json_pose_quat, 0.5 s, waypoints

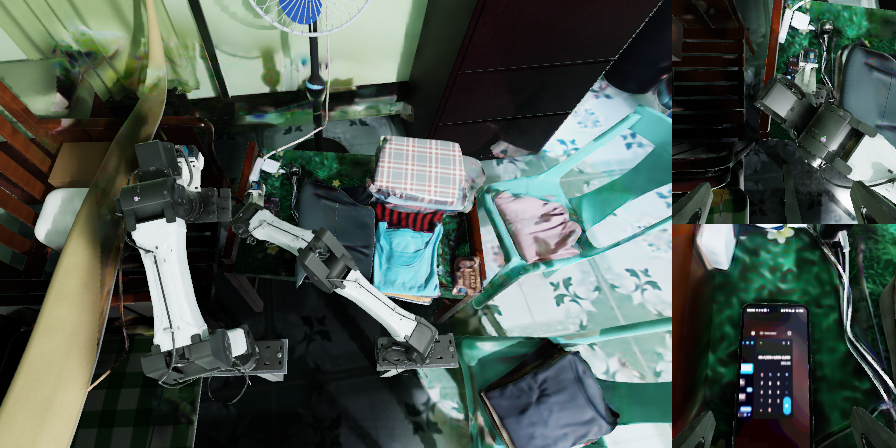R 422 205 584, 60 -8 -79, -11 -99 1, 94. L 274 264 904, 47 -2 -88, 0 -100 2, 95. Camera -120 2 1573, 46 -2 -89, -3 -100 1
{"right": {"position": [0.422, 0.205, 0.584], "rotation": [0.024, 0.946, -0.049, 0.320], "gripper": 0.094}, "left": {"position": [0.274, 0.264, 0.904], "rotation": [0.011, 0.970, 0.005, 0.244], "gripper": 0.095}}

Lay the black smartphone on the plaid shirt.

{"right": {"position": [0.421, 0.212, 0.578], "rotation": [0.019, 0.944, -0.035, 0.327]}}
